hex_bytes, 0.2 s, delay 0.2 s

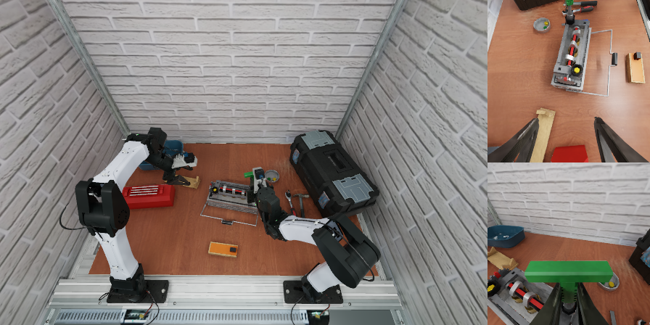R 45 709 494, -24 19 95, 97 0 24, 19. L -221 703 508, 63 78 3, -3 7 -100, 65. Camera 886, 0 77 64, 100 -1 0

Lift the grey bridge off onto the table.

7FF80680593A80D7C7FFF9357FB8D580182A88A1EC
